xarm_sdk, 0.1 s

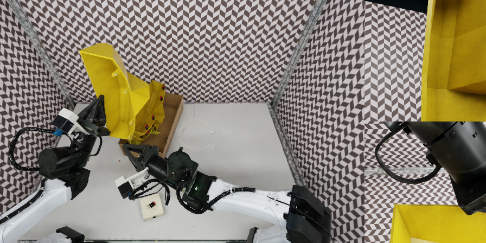R 215 103 349, 50 86 9, -5 -8 100, 14. L 296 167 471, 65 -39 66, -44 -89 -9, 3. Camera -117 -60 870, 64 1 -77, 0 -100 0
right.set_servo_cartesian([215.3, 102.8, 348.6, 84.9, 0.1, 150.0])
right.set_gripper_position(121)
left.set_servo_cartesian([296.3, 166.6, 471.1, -7.9, -48.6, 159.5])
left.set_gripper_position(26)

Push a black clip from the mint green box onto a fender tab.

right.set_servo_cartesian([222.9, 112.0, 348.9, 84.8, 0.3, 150.3])
right.set_gripper_position(0)
left.set_servo_cartesian([296.2, 166.6, 471.2, -7.9, -48.5, 159.4])
left.set_gripper_position(0)
